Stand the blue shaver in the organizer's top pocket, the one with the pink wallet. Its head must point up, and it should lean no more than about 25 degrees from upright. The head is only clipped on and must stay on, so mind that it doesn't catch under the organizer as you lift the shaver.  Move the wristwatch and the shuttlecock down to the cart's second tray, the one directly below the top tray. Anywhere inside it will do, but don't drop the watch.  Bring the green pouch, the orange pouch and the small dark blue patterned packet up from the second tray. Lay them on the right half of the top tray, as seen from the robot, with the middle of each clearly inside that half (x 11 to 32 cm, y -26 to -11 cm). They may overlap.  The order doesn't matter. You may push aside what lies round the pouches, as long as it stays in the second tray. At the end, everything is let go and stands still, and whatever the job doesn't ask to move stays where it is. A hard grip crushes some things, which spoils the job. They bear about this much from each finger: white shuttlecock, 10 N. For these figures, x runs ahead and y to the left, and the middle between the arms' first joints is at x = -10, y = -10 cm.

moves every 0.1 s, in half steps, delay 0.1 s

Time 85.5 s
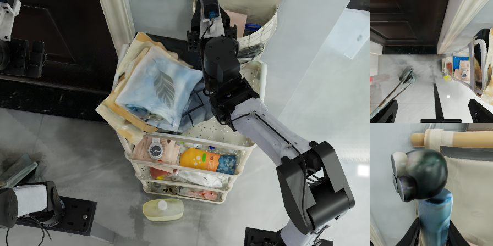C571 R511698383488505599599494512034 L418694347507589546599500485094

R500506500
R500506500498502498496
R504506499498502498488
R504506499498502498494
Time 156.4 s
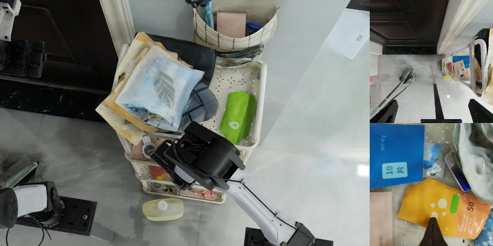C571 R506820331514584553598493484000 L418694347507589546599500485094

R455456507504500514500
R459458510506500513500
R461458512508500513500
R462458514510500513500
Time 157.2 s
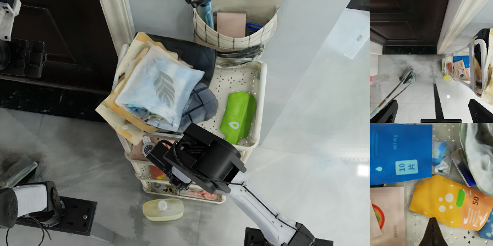C571 R502817330511584552599497484000 L418694347507589546599500485094

R493488509
R501498504
R503500504
R503500504
R503500504
R503500504
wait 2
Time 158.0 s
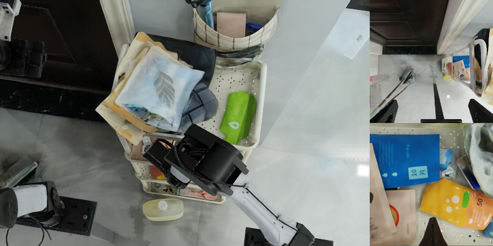C571 R500814331509584554599500484000 L418694347507589546599500485094

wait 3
R500506498494500501500
R497512494486500502500
R493520491476500504500
R492528485468500505500
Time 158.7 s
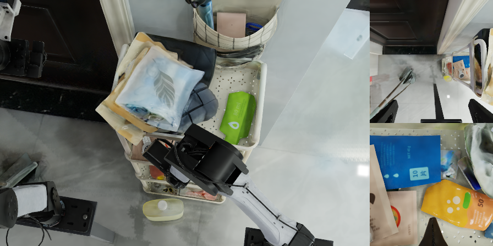C571 R499814332508584553599500484000 L418694347507589546599500485094

R497538480472498502500
R506546473476498500500
R511552470479498497500
R516556471481498497500
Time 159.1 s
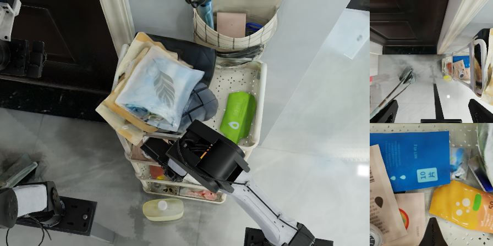C571 R496816333506588548599502484000 L418694347507589546599500485094

R512544476485498496500
R511534480488500498500
R509526493498500498500
R510524502506500497500
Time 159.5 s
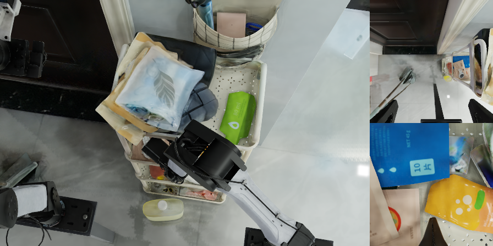C571 R497819331507589545599501484000 L418694347507589546599500485094

R514524512513500494500
R519522519521500493500
R520518525527500490500
R522516527529498489500
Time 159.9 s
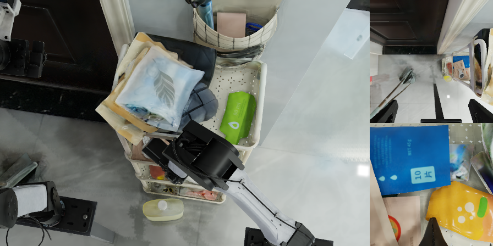C571 R497820335507585552599502483000 L418694347507589546599500485094

R526516526529498489500
R530514526527500490500
R532514525525500490500
R532512523523500490500
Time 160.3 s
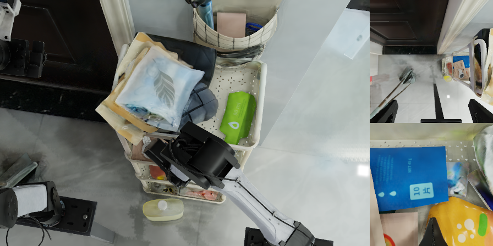C571 R499820339509576564599502484000 L418694347507589546599500485094

R536514521521500491500
R539514518517500491500
R532514509511500492500
R525514502505500493500
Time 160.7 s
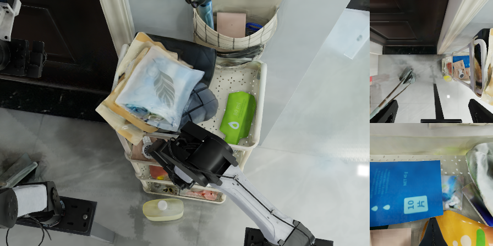C571 R502820344511568572599502484000 L418694347507589546599500485094

R515500490499498496500
R513486480493498497500
R523472466488500498500
R523452464486500500500
